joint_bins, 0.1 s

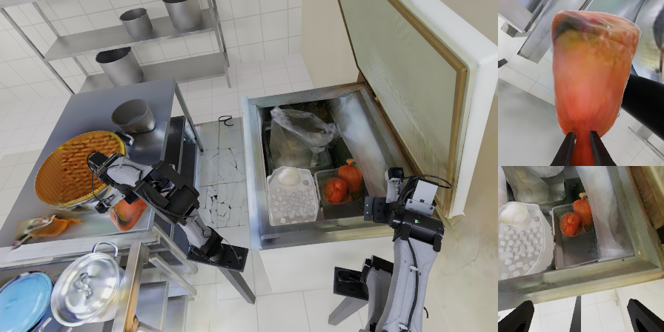R joints -13 36 44 -60 -12 -15, 193 -253 529, 63 8 -77, 12 -99 0, 92. L joints 71 86 69 -51 2 -79, 108 579 494, 13 34 -93, 48 80 36, 16. Camera -220 -49 1243, 55 25 -80, 24 -96 -14

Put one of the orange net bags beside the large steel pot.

128 128 128 128 128 128 255 129 129 128 130 128 129 2
